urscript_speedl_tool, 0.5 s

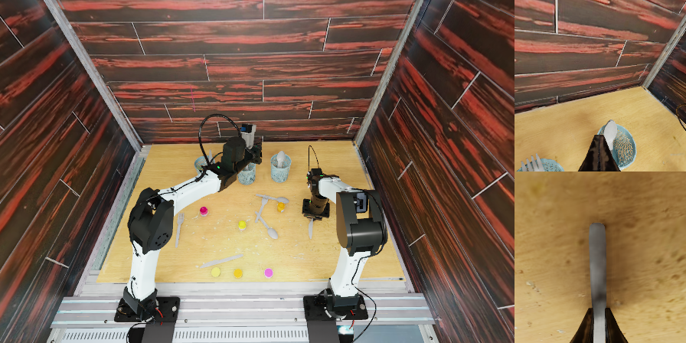R 217 867 435, 0 100 -2, 98 0 -21, 11. L 1 637 639, 50 23 83, 86 -22 -46, 0. Camera 881, -1 78 62, 100 1 0

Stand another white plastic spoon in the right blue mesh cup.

speedl(in_tool([0.001, -0.002, -0.021, 0.00, 0.00, 0.53]), a=5) # right
rq_move(239) # right
speedl(in_tool([0.004, 0.001, 0.002, 0.00, 0.01, 0.00]), a=5) # left
rq_move(255) # left
